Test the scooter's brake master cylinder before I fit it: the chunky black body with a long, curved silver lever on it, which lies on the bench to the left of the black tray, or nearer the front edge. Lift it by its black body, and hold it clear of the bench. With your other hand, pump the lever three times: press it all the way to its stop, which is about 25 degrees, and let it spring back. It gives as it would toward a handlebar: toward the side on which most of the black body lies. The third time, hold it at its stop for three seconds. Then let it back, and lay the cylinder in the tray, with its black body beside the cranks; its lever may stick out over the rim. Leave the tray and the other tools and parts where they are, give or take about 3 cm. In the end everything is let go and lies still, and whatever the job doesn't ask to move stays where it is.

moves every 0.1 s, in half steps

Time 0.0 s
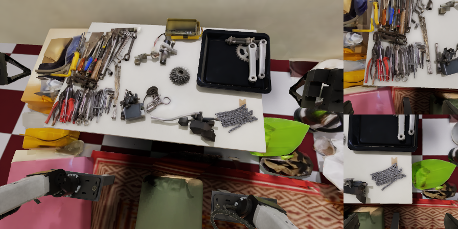C571 R571577287504589546599502488093 L397575306504588546600500491093

R480520510498502504500
R459538523495504510500
R462536520497504508500
R459536520497508508500
R456542523497510508500
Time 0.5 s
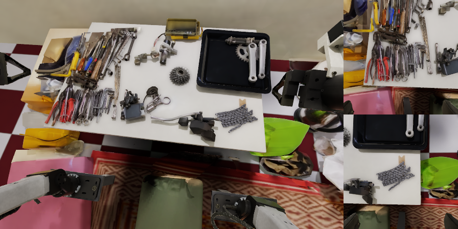C571 R564583290500590543599506488093 L397575306504588546600500491093

R442552525495510510500
R439556522495512510500
R442554519495514510500
R444554518497514508500
R443554514497514508500
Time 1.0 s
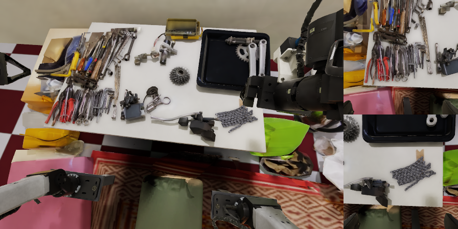C571 R550595293494593537598512486093 L397575306504588546600500491093

R441558509497516508500
R443558508497516508500
R443558505497516505500
R443558502497514505500
R445560501497514505500
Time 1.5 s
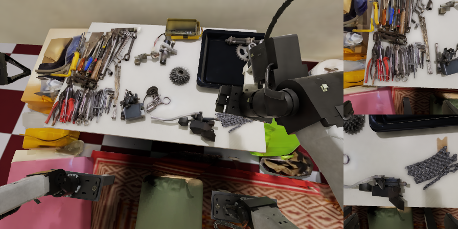C571 R537607292491594533597515482093 L397575306504588546600500491093

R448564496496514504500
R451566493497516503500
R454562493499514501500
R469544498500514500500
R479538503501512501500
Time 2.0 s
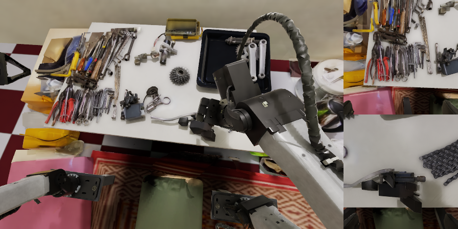C571 R527619289490595530596517477093 L397575306504588546600500491093

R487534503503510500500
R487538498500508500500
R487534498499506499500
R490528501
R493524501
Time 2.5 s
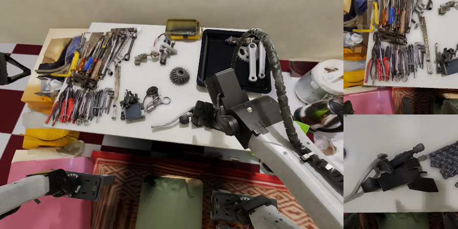C571 R524625289490595530595519474093 L397575306504588546600500491093

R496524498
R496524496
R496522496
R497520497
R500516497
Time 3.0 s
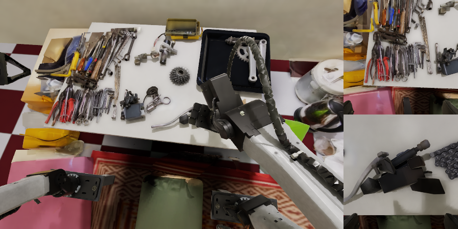C571 R522628289489595530595519474093 L397575306504588546600500491093

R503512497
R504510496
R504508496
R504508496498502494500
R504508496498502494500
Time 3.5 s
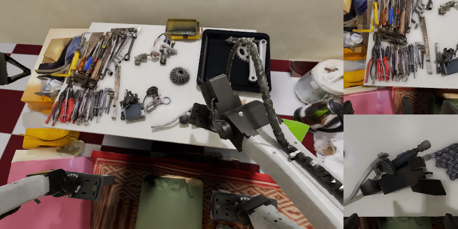C571 R522629289490595531594519473093 L397575306504588546600500491093

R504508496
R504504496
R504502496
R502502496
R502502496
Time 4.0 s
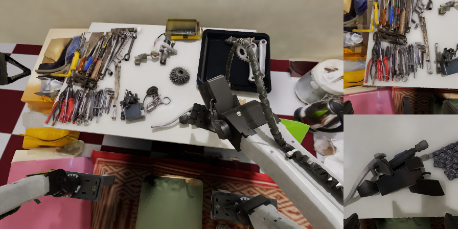C571 R522629289492595531595517472093 L397575306504588546600500491093

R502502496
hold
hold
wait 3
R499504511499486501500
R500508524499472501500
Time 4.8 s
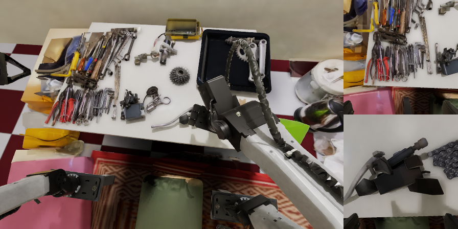C571 R523630288492595529595516474093 L397575306504588546600500491093

R496518538500458503500
R494518553502448506500
R485520561509448508500
R479518564514452509500
R477518555514460509500
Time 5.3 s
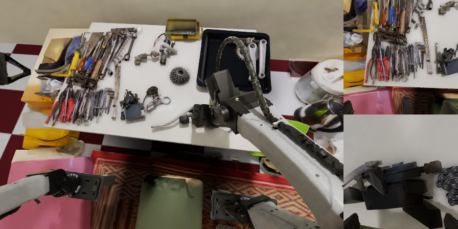C571 R524638293487597522599514497093 L397575306504588546600500491093

R479510548514468509500
R481508541512478508500
R482504537512486508500
R484506533509490508500
R486508526507494507500
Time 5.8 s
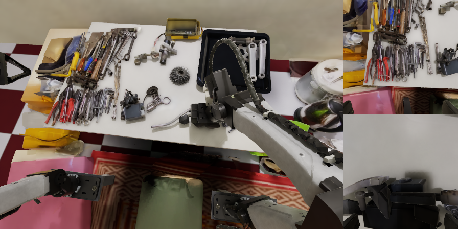C571 R523642297483596523599516507093 L397575306504588546600500491093

R487510525507494507500
R489510521505496506500
R489512521505496506500
R491510514504496504500
R492506512504496504500
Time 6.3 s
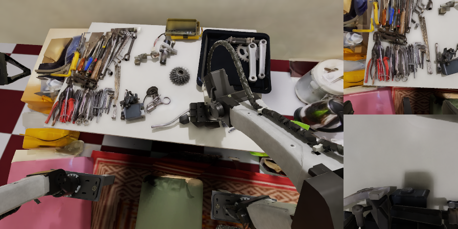C571 R522645299482595524598516508093 L397575306504588546600500491093

R492500509504496504500
R494500508502496506500
R494500508502496506500
R493500507502496506500
R495500507
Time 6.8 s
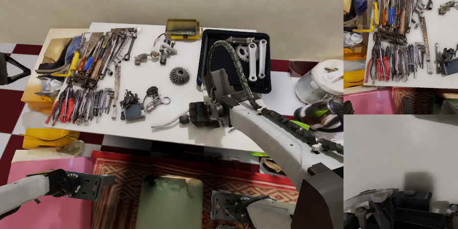C571 R521645300480595525598518509093 L397575306504588546600500491093

R498500504
hold
hold
hold
hold
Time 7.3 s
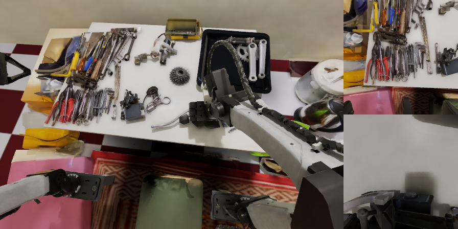C571 R521644301479594526598519510093 L397575306504588546600500491093

R501502499499500499460
R501500499499500499460
R500500497499500499460
R500500497499500499460
R500502497499500499460
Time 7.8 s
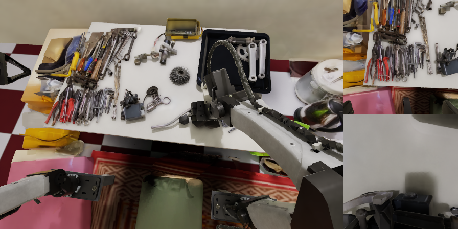C571 R521644301479594526598519510078 L397575306504588546600500491093

R500484500 L500500500500500500460
R500468500 L500500500500500500460
R497440508503504497490 L508506515504502504460
R493410519509506498490 L515514526509504508460
R487390533517506501490 L519516537512504511460
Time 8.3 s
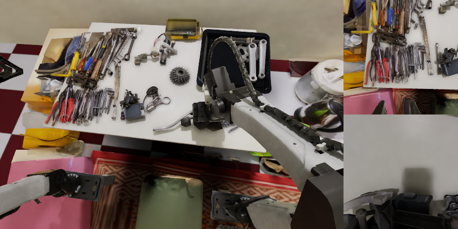C571 R523642299483597520598515508078 L399578307504589546599502488018

R473386554530510503490 L530514549522504513474
R465392560537516505490 L538508560532504515491
R462402563541518504490 L546510566536504516500
R462412566544522507490 L551504570542500514500
R460412573548524508490 L555498571546498510500
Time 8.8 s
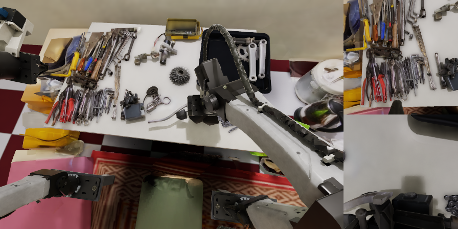C571 R518635303488595528599511504078 L410586316500583555597513480000

R457410581553524512490 L557494567548498508500
R455408585556526515490 L562488560551496503500
R452408585557526519490 L568486552552496499500
R454410581557526519490 L570482545551496495500
R454412578557526522490 L570478537553494490500
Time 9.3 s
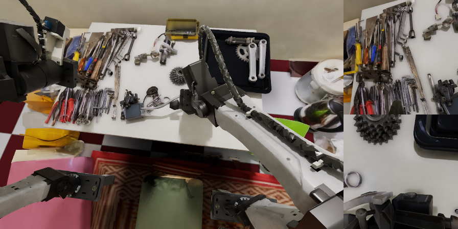C571 R512632310491589545599512495078 L426593323501570571595521478000

R455416572557528522490 L572476530552494486500
R456418568555526523490 L568476522550494485500
R453414568555528526490 L567472512551494479500
R452410569558528529490 L569472505551494473500
R455410567555528529490 L562468501547494472500
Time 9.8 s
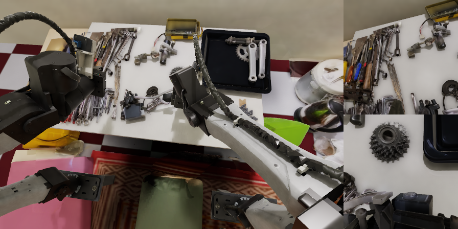C571 R506630314493580559598518487078 L442598322508553584595521478000

R457412563553526530490 L554464498543492470500
R461412559551526530490 L543462497540492470500
R466414555549524531490 L536466495536492471500
R467412553548522530490 L529470496530492473500
R470414551544518528490 L521468500526492475500
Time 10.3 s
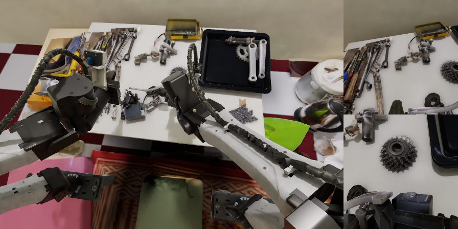C571 R502628316493573568595526482078 L451598319514537592597513480000

R470412548542518527490 L518472505521494479500
R472412547542516527490 L514484509518494481500
R472414544541516525490 L514492509515496484500
R473414542541516525490 L514496509514498485500
R473414542540516526490 L515494508514498485500
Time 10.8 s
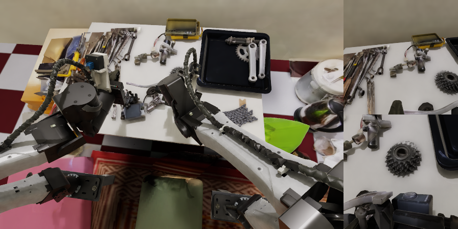C571 R500627317493569572593530480078 L453599320515529595598507482000

R475412541541516528490 L516492509512498484500
R478414541538514525490 L512490508511498488500
R479416540537512523490 L507486505508498491500
R481416539536512522490 L503486503506498492500
R481416539534510520490 L501488501505498493500
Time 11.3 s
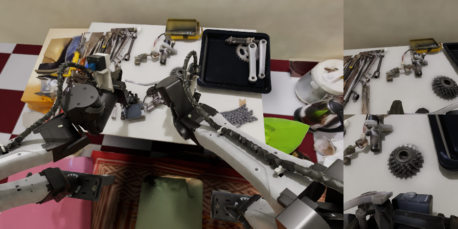C571 R499626318494566575592533479078 L455599321517525595598504482000

R481418539533510522490 L501490501503498495500
R481422536531508520490 L500492500
R483428532527506519490 L500494500
R484434527523504517490 L500496500
R485444522518502514490
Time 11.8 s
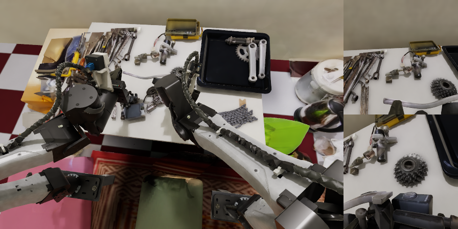C571 R499622320494560580589539478078 L455598321516524596598502483000

R486450518515500511490
R489460512512500508490
R493476507507498505490
R499494501
R500506500
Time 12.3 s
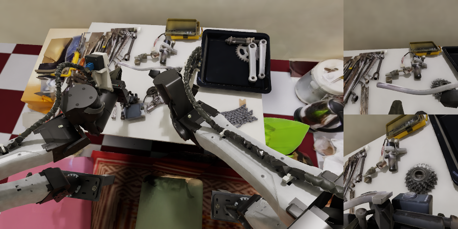C571 R497616323492553584587545480078 L455597321516523596599502483000

R500508497
R500510497
R500508497 L508500525
R500508497 L518500551
R500508497 L525500577
R500508497 L529490590
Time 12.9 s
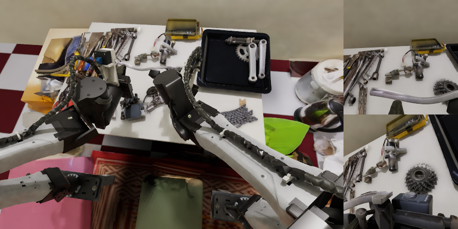C571 R497616323492553584587545480078 L457601328514526595599503485000

R500508497 L525484585506504495500
R501508499 L524486575507506496500
R501508499 L514516552506506498500
R501506499 L505540536506506498500
R501506499 L499552523506506498500
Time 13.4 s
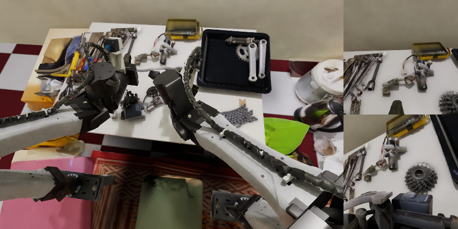C571 R497616322491554583588544481078 L459606339514525596599502485000

R501504499 L499560517504506499500
L500558516
R498498504 L500554516
R497496505504502504490 L498550513
R497494505504502504490 L495546510
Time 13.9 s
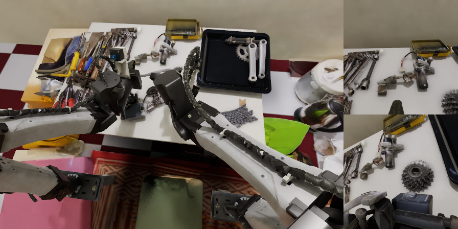C571 R498617322492556582589541480078 L459614341516521597599500484000

R496494504504502504490 L495548507497502505500
R494494505504502504490 L494552505494502508500
R494494505502500506490 L494554505492502509500
R493494504504500507490 L494556502491502511500
R493492504504500507490 L493558501489502512500
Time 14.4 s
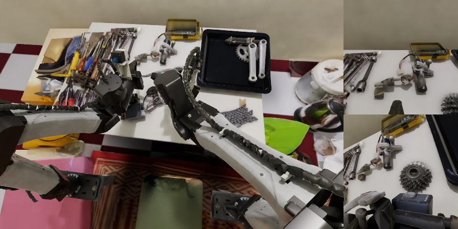C571 R498618322494556583589541479078 L460616342516517597599497484000

R491490502504498507490 L493560501488502513500
R491492502504498507490 L493560501488502513500
R491492502502498506490 L492558500486502515500
R493492501 L493556498485502513500
R493492501 L492554497484502515500
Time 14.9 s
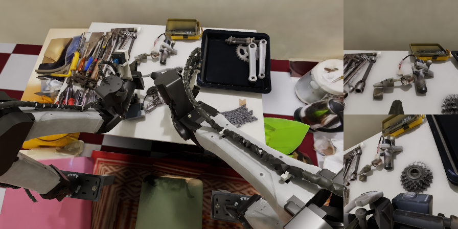C571 R498618322493555583588542479078 L460617342516516597599497484000

R494492502 L492554497484502515500
R494492502 L492554497484502515500
R496492501 L492552497484502515500
R497492503 L493546495488502513500
R499492501 L495534497491502511500
R500492503 L495528497492500509500
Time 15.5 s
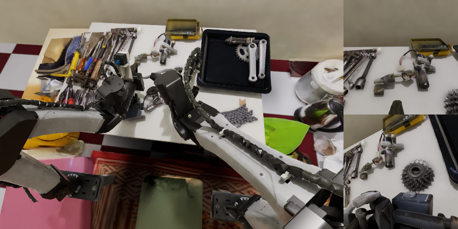C571 R497618322492556582588542480078 L460620343517519597599499483000

R498490504 L495526497491500508500
R498488504 L496524496493500507500
R498488504 L497530497493500507500
R498490504 L497536497493500507500
R498488504 L500538497493500507500
R497488505505502503490 L497534497493500507500
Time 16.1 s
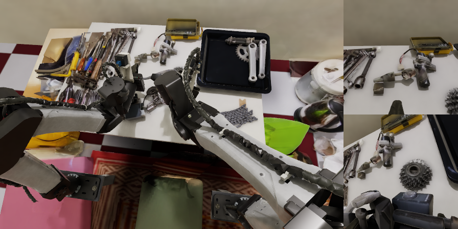C571 R498619321493557582589541479077 L460622343517519597599499483000

R495486507507500505490 L497528497493500507500
R493484507507500505490 L499524496493500507500
R493484507507500505490 L498524494493500507500
R493484507507500505490 L498524494493500507500
R494484508508500506490 L496524496493500507500
R494484508507500505490 L496524496493500507500
R494484508507500505490 L499524496493500507500
R494484508507500505490 L499530496493500507500
R494484508507500505490 L500536497493500507500
R494484508507500505490 L500540497493500507500
R491484508507500507490 L502538496491500508500
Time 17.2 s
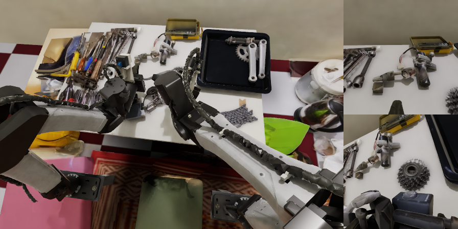C571 R499619321495558581589539478077 L460623343517518597599499483000

R490482509508500509490 L500532494491500508500
R488482511508500509490 L499528496491500508500
R488480511508500509490 L499528496491500508500
R488480511508500509490 L500528494491500508500
R488480511508500509490 L499528496491500508500
R490480509508500509490 L499528496491500508500
R490480509508500509490 L499528496491500508500
R490480509508500509490 L494480490491500508500
R491480511509500508490 L488432484491500508500
R491480511509500508490 L491386478493500507500
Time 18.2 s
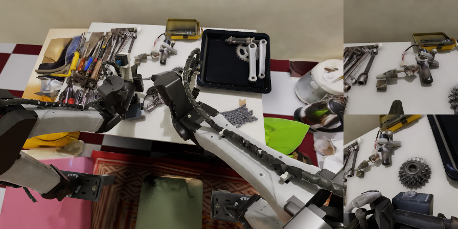C571 R498619321492558581588542479077 L458620342515523596599501484000

R495480512510500505490 L503350476
R501486510507500499490 L518358478
R508494506503502495490 L527372479
R516508500499502490490 L522408483
R519522494494502487490 L511428488
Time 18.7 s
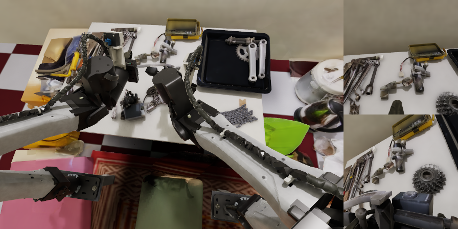C571 R495613323488551585585550482077 L461601339517527595598505481000

R520528493492502485490 L503446492506496495500
R520530493492502485490 L502446496509496492500
R517528493491502487490 L497466503513496488500
R517526493492502488490 L492490509516496485500
R513524494492502491490 L488516513516496485500
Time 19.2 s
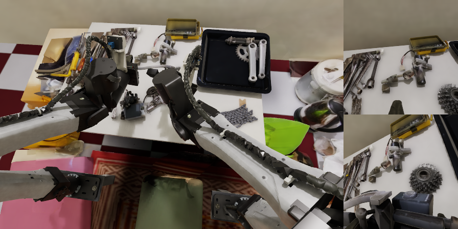C571 R496615323489553584587546482077 L460607338516531594598507481000

R509520495495502494490 L494508514516498485500
R506514498 L499508517518498484500
R501508501 L503508519519498483500
R497504503 L503526519516498485500
R494502502 L500524516513498488500
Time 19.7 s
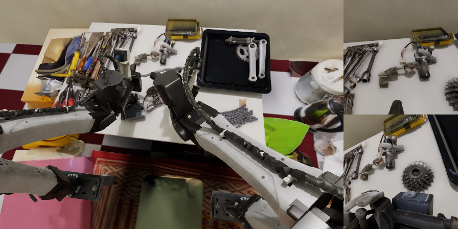C571 R498617321493556583589541480077 L459619340516530594598506482000

R493498504 L502514514513498488500
R490492506504498507490 L505504512513500488500
R490488506504498507490 L506506510512500489500
R488488505504498507490 L505508509509500492500
R488488505504498507490 L505506506507500493500
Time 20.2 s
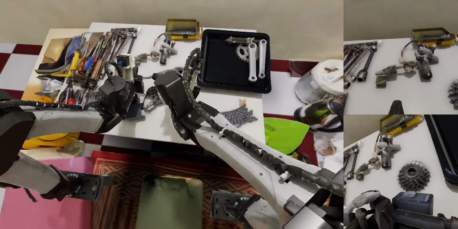C571 R499619322495557582589540478077 L459624342516525595598503483000

R487484506505498509490 L504508504504500496500
R486484505505496509490 L503512503
R484484503505496509490 L501518501
R484484503505496509490 L500516500
R484484503505496509490 L500520500
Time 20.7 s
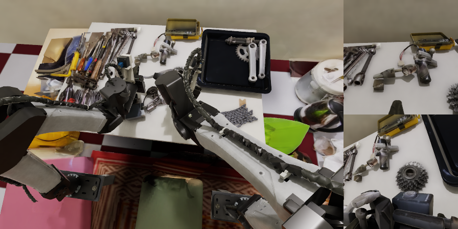C571 R500619322496557582589539477077 L460624343517521596599501483000

R481482503505496509490 L500524500
R483484505505496509490 L501524499
R481482503505496509490 L500524497496500504500
R483482505505496509490 L500522497494500505500
R483482505505496509490 L499522496494500505500
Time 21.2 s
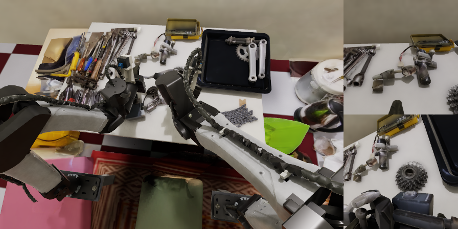C571 R500619322496557582589539477077 L460625343517519597599500483000

R483482505505496509490 L499522496494500505500
R483482505507496507490 L499522496494500505500
R483482505507496507490 L499522496493500504500
R484482506507496507490 L500522497493500504500
R484482506507496507490 L495474491493500504500
R486482505507496507490 L490426485493500504500
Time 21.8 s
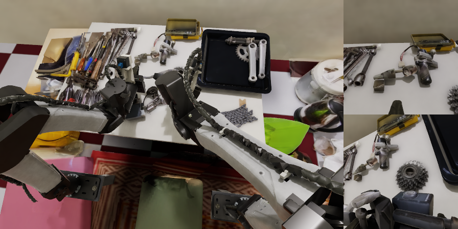C571 R499619322495557582589541477077 L459624343516522596599501484000

R486482505508496506490 L493382480493500504500
R495480507507500502490 L504344478
R512484511507506496490 L520348480
R529492512506510492490 L530366479
R540504512502514487490 L522408483
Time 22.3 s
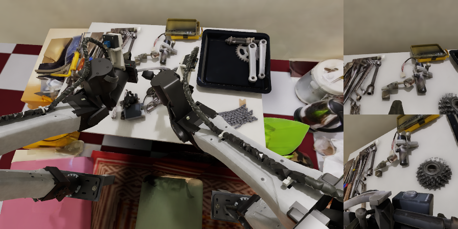C571 R491614322482552583585551486077 L460602340516525595598504482000

R544520507498514483490 L515432487
R541526504494514481490 L505448493505498493500
R540528502494512481490 L503446497510496491500
R534526502494510484490 L498464504515496487500
R524524500495508488490 L492488509518496484500
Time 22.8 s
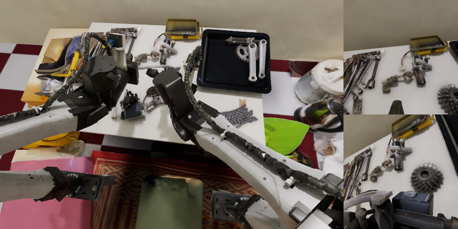C571 R496614323489552585587547483077 L460604338516531594598507481000

R512522495495504491490 L488516513517496483500
R503520495495500494490 L494508514515498484500
R499516496 L499508517518498484500
R494510500 L503508519519498483500
R492504500 L503524519518498484500
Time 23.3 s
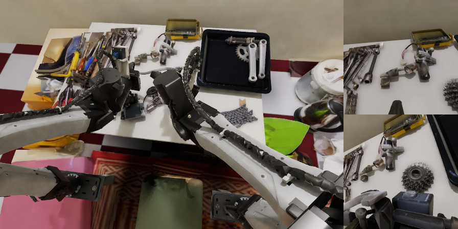C571 R498617322493555583589541480077 L459617339516530594598506482000

R490500501 L503520516515500487500
R490494501501498507490 L505510514515500487500
R491490502504498507490 L508502512513500488500
R491488502504498507490 L508502512512500489500
R491488502504498507490 L508504509509500492500
